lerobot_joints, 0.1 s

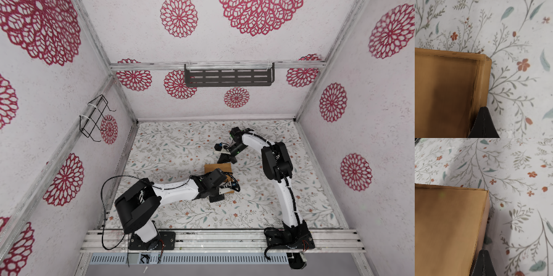R joints 22 139 110 -62 -52 -78, 379 -12 47, -29 72 -63, 96 24 -17, 0. L joints -55 95 51 -16 2 27, 209 -13 49, 26 -43 -86, -96 -15 -21, 0. Camera -126 41 891, 63 1 -78, -1 -100 -2
{"right_j1.pos": 21.6, "right_j2.pos": 139.1, "right_j3.pos": 109.7, "right_j4.pos": -62.2, "right_j5.pos": -51.9, "right_j6.pos": -78.0, "right_grip.pos": 0, "left_j1.pos": -55.2, "left_j2.pos": 94.8, "left_j3.pos": 51.1, "left_j4.pos": -16.0, "left_j5.pos": 2.0, "left_j6.pos": 27.1, "left_grip.pos": 0}

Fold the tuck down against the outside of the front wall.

{"right_j1.pos": 21.6, "right_j2.pos": 139.1, "right_j3.pos": 109.7, "right_j4.pos": -62.2, "right_j5.pos": -51.9, "right_j6.pos": -78.0, "right_grip.pos": 0, "left_j1.pos": -55.0, "left_j2.pos": 96.0, "left_j3.pos": 50.6, "left_j4.pos": -14.6, "left_j5.pos": 1.9, "left_j6.pos": 27.2, "left_grip.pos": 0}
